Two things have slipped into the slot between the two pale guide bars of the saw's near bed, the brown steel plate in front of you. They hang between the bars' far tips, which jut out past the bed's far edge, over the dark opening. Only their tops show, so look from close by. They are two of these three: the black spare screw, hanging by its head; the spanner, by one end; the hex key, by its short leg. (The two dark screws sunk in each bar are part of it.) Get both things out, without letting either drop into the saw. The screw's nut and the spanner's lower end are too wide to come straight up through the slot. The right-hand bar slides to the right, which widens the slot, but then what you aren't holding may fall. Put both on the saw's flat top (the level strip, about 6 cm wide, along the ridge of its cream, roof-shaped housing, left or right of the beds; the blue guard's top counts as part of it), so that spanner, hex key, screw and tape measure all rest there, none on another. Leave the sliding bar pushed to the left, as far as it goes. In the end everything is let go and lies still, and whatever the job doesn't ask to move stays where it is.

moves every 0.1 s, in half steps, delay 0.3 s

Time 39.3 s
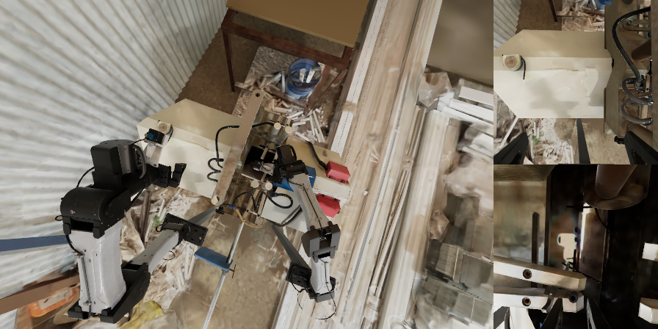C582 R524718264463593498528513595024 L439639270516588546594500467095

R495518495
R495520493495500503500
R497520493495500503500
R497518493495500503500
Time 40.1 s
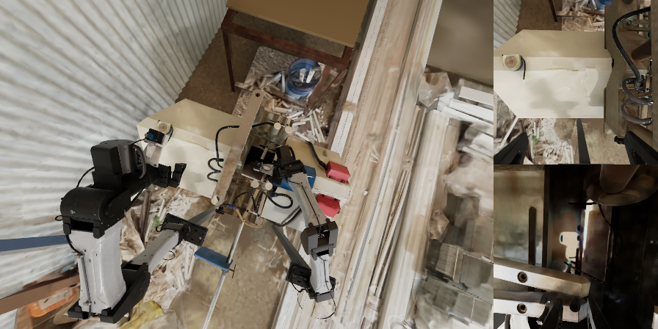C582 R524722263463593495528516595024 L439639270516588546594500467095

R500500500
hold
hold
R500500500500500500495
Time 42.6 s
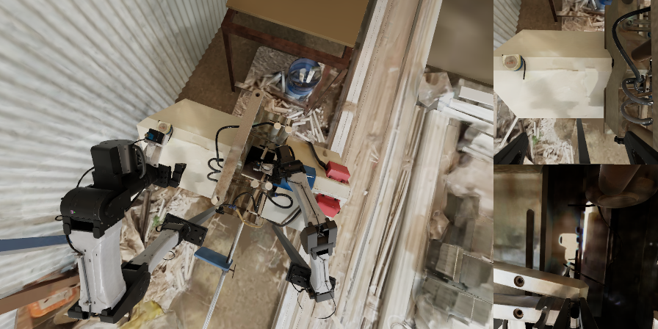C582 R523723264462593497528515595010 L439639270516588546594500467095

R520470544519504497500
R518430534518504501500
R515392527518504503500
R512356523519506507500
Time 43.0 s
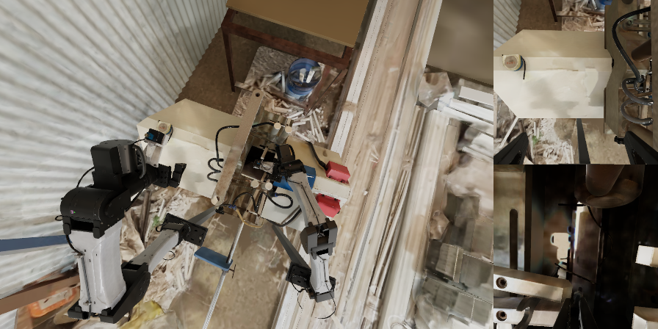C582 R524723268465593502529509595010 L439639270516588546594500467095

R508360524521504506500
R506344521523504508500
R518350511520504512500
R531354499518504515500
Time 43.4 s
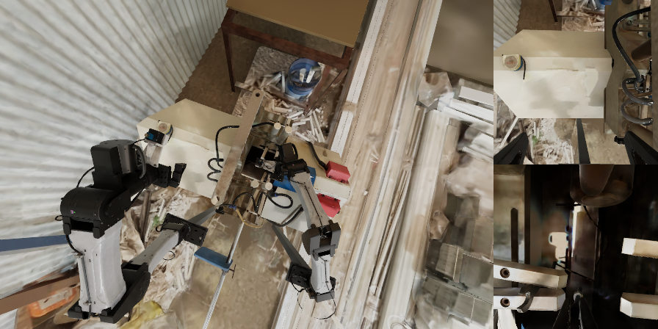C582 R526717269465593505530507595010 L439639270516588546594500467095

R555372490516504521500
R571394478514502525500
R576418473513500529500
R549440487514498523500
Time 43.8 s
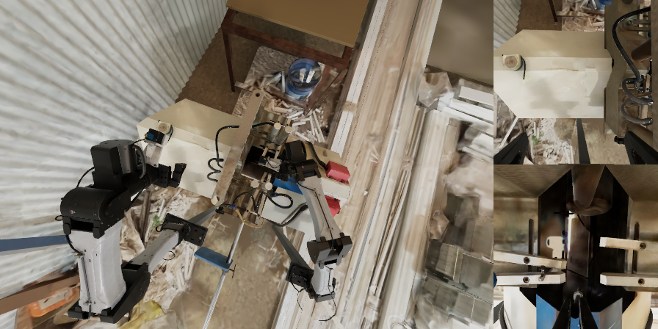C582 R529701270461592511532503595010 L439639270516588546594500467095

R543446487516496523500
R547444488520494526500
R558438480519492528500
R548436490520494522500
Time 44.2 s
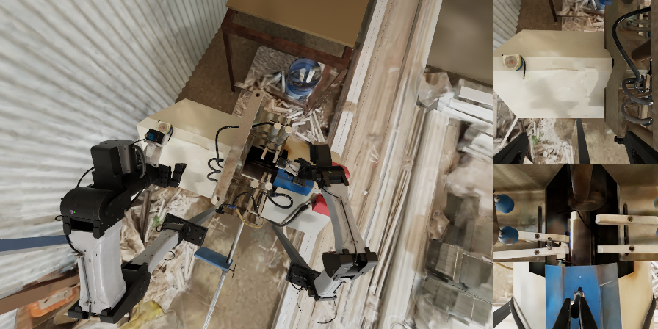C582 R542694265454588512536506593010 L439639270516588546594500467095

R555442490523496520500
R555454479521494520500
R558460474520494522500
R567468476520496522500
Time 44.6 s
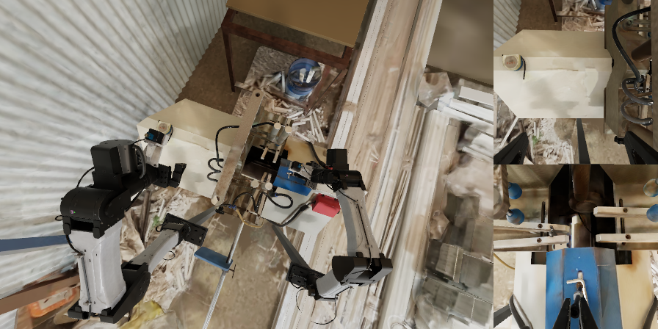C582 R552692262445582514535507593010 L439639270516588546594500467095

R572476474522496522500
R557476478521496520500
R533486486520494516500
R516498493518494511500
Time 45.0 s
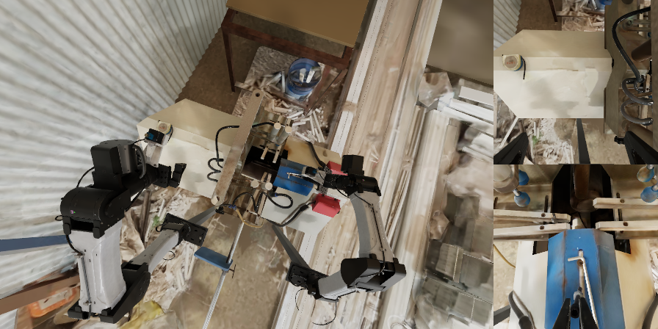C582 R563693257438577517534507594010 L439639270516588546594500467095

R498520498515494509500
R491536504511496506500
R498534510511498506500
R506536511509500506500
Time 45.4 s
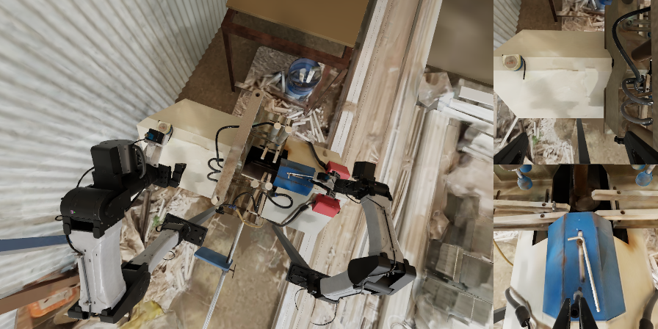C582 R570696254434573519534506594010 L439639270516588546594500467095

R513530504508500503500
R520528500506500499500
R523536494501500496500
R525542494497500491500
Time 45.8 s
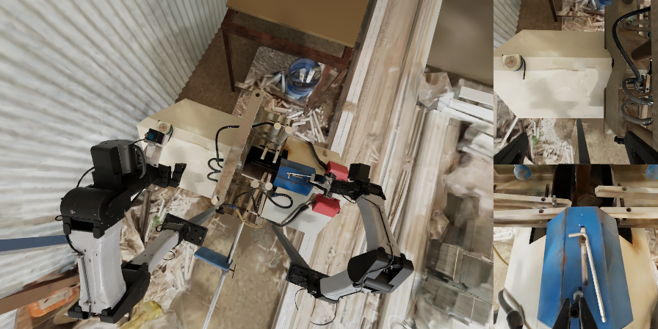C582 R569702254432571521532503595010 L439639270516588546594500467095

R528546493496500489500
R525544494494500489500
R524550492494502487500
R523556494493502484500
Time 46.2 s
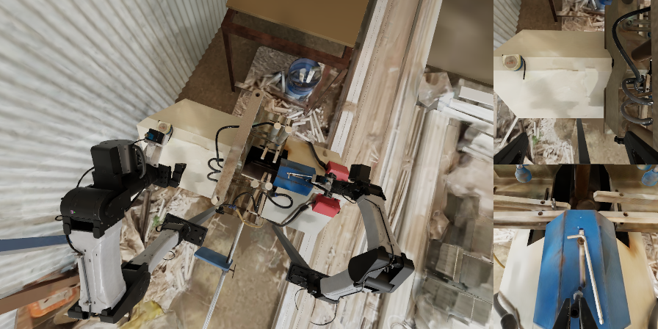C582 R570702254430568522531501595010 L439639270516588546594500467095

R524562492491502482500
R522564490489502482500
R523562488489502484500
R521560484486502485500
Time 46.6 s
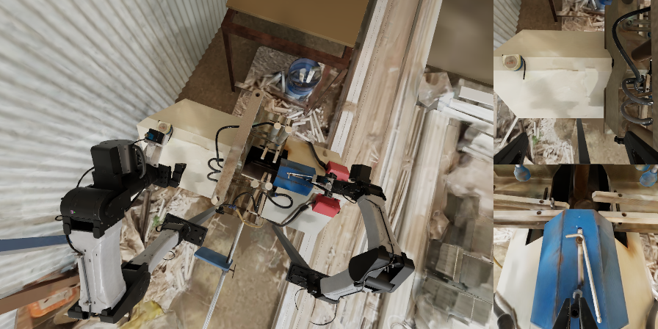C582 R570702255430568524531499595010 L439639270516588546594500467095

R519554483486502487500
R515544482486502489500
R513536484487502492500
R511530484489502492500
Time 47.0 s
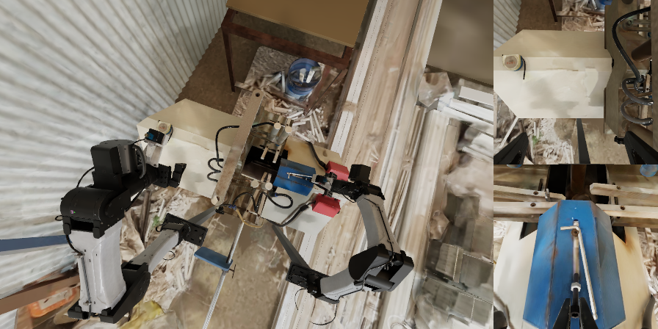C582 R572705255433570524532498595010 L439639270516588546594500467095

R509524485491502494500
R508520487493502495500
R508518489492502497500
R508516489494502497500
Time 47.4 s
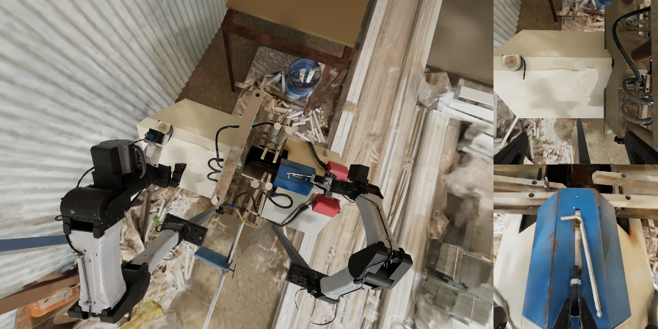C582 R573708255435572522532499595010 L439639270516588546594500467095

R508516491494502497500
R508516491494502497500
R506516491494502497500
R508516491494502497500
R508516491494502497500
R508514491494502497500
R508514491494502497500
R508514491494502497500
R508514491494502497500
R508514491494502497500
R506514491494502497500
R503512492494500497500
R503510494
R503508496
R503506496
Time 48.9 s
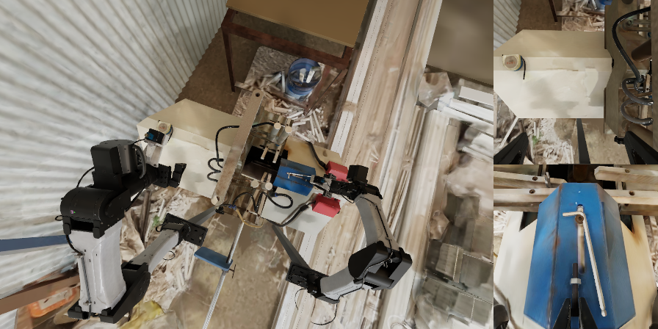C582 R573709254435573522532500595010 L439639270516588546594500467095

R503504496
R503504496
R503502496
R500502498498500500514
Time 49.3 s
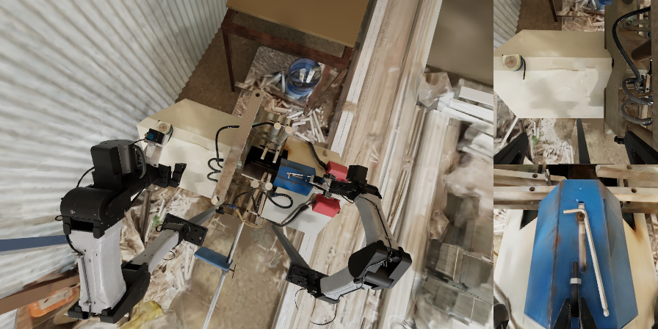C582 R573710253436574521532500595010 L439639270516588546594500467095

R500502500498500500512
R498498502498500500506
R498496502
R500466500
R504438499
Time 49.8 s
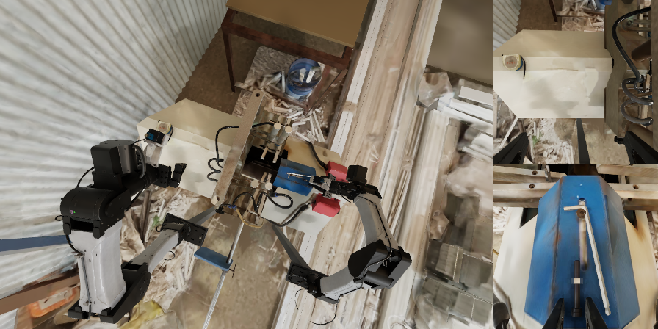C582 R574711253436574520532501595022 L439639270516588546594500467095

R500414500
R495392505506500503500
R470394509508498499500
R449396513509496496500
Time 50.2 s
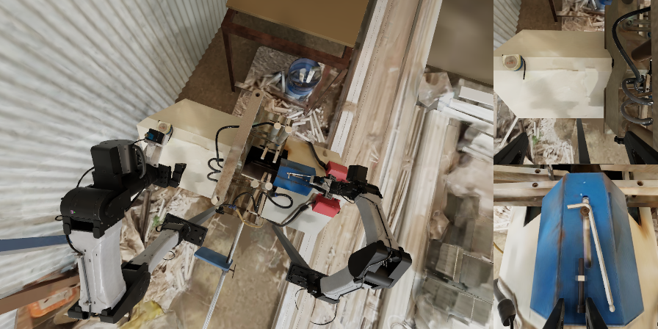C582 R574710252437576517532504595021 L439639270516588546594500467095

R423420519507496493500
R408442524508494491500
R410460526508496491500
R415468529508498491500
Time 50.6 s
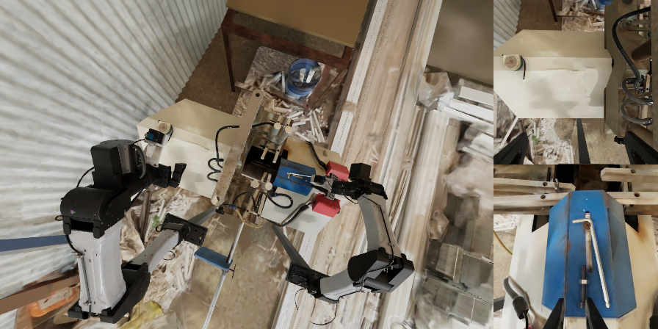C582 R571702252438577515530506595021 L439639270516588546594500467095

R419470532510500492500
R417472532510500492500
R416480536512500492500
R416486538511500494500
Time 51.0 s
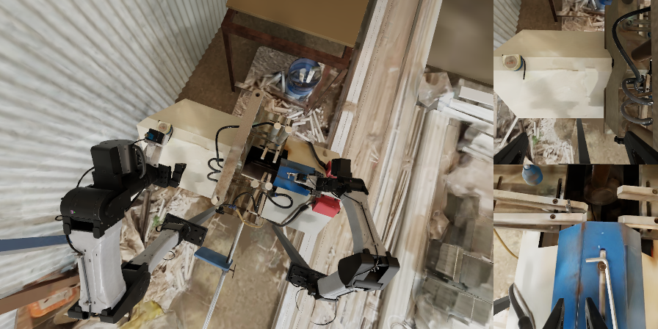C582 R556702253442581508525508597021 L439639270516588546594500467095

R428488538511502498500
R430502540510504500500
R432514539509504504500
R441512534509504504500
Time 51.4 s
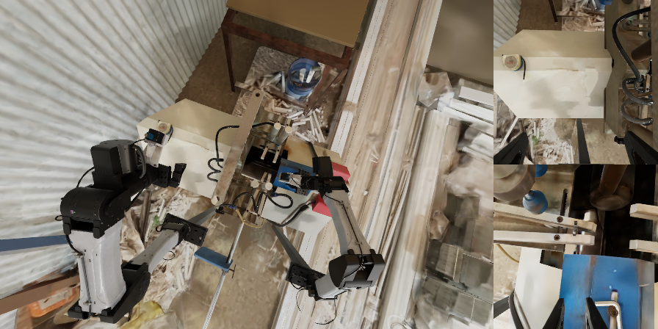C582 R542704254447585506522507597021 L439639270516588546594500467095

R443508532511504506500
R450502532513504506500
R454502530511504506500
R457504523509502506500
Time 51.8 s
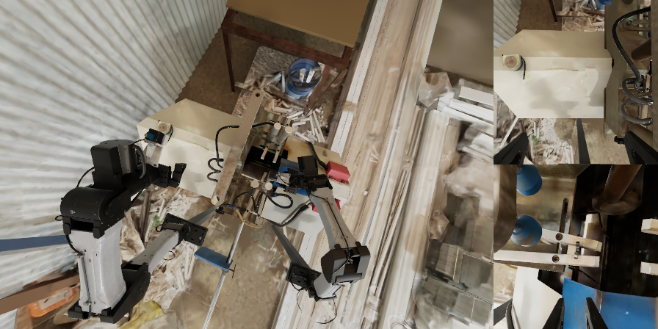C582 R533709255449586504522508597021 L439639270516588546594500467095

R468500519507502507500
R470494519509502508500
R472492517509502508500
R471494515509500508500
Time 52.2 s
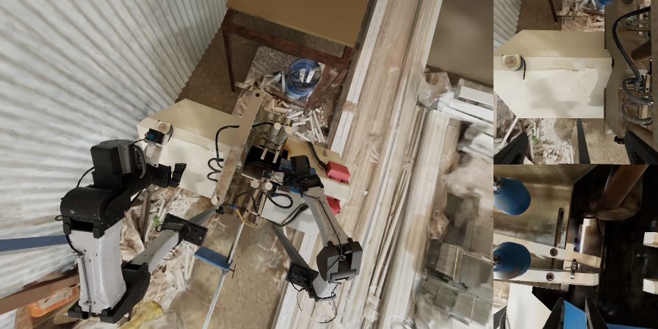C582 R528712257450586506523506597021 L439639270516588546594500467095

R469496513507500507500
R469498513507500507500
R471498513507500505500
R476494512507500505500
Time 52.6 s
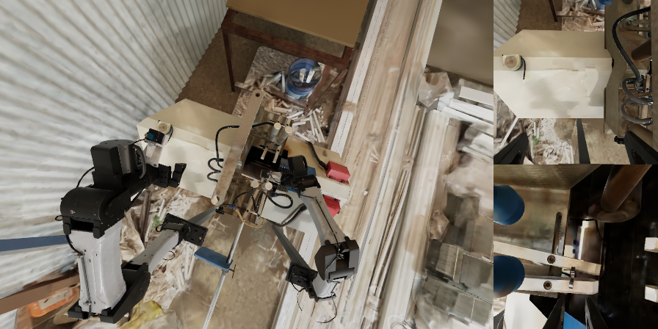C582 R526713258449586508524506597021 L439639270516588546594500467095

R479490513507500507500
R483486513507500507500
R485486514507500507500
R486486512507500507500
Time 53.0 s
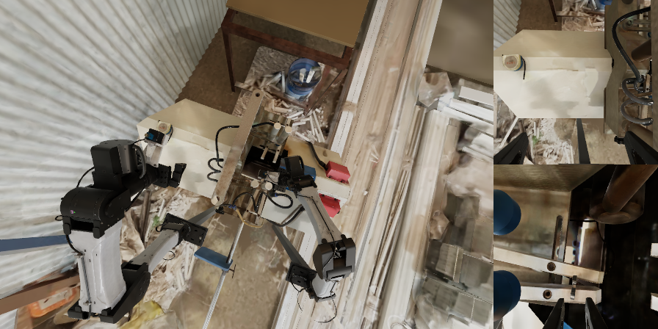C582 R524715257450586508524505597021 L439639270516588546594500467095

R486486512507500507500
R486486512507500507500
R486484512507498507500
R486484512507498507500
R486484510505498507500
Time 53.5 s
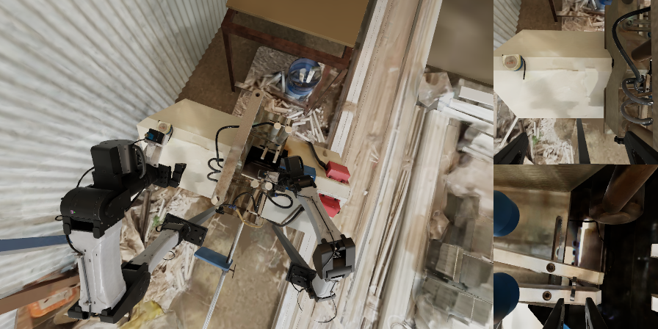C582 R524715258450586508524505597021 L439639270516588546594500467095

R486484510505498507500
R486484510505498507500
R486484510505498507500
R486484510505498507500
R486484510505498507500
R486484510505498507500
R488486508505498505500
R490486508503500505500
R493490507
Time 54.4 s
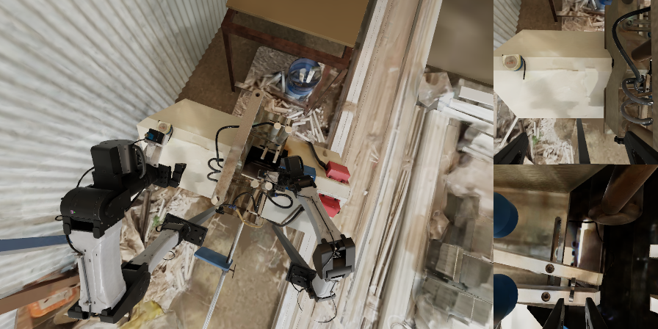C582 R524715258449586508524505597021 L439639270516588546594500467095

R497490506
R497492504
R497494504
R497494504
